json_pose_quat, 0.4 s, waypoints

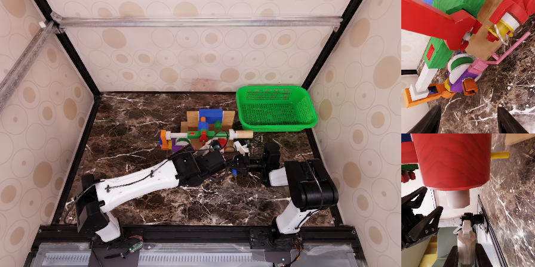R 257 -115 120, 2 100 -4, -5 -4 -100, 15. L 258 29 205, 71 13 -69, -52 -56 -64, 60. Camera -89 -15 912, 53 0 -85, 0 -100 0
{"right": {"position": [0.257, -0.115, 0.120], "rotation": [0.694, -0.719, 0.025, 0.009], "gripper": 0.015}, "left": {"position": [0.258, 0.029, 0.205], "rotation": [0.234, -0.825, 0.405, -0.316], "gripper": 0.060}}

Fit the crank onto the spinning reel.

{"right": {"position": [0.264, -0.113, 0.123], "rotation": [0.695, -0.719, 0.019, -0.006], "gripper": 0.000}, "left": {"rotation": [0.232, -0.826, 0.405, -0.315]}}
